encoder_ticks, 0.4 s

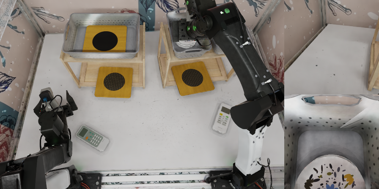R joints 24 124 138 -70 12 15, 496 -124 255, 59 4 -80, 8 -100 0, 85. L joints 10 74 4 58 -9 0, 312 389 109, 92 33 -21, 33 -94 -4, 93. Camera -23 50 808, 44 -1 -90, -2 -100 0
2323,3455,3621,1257,2184,2224,85,2160,2890,2094,2706,1940,2048,93

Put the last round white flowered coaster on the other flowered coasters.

2332,3412,3618,1278,2206,2218,93,2108,2732,2115,2555,1947,2144,93
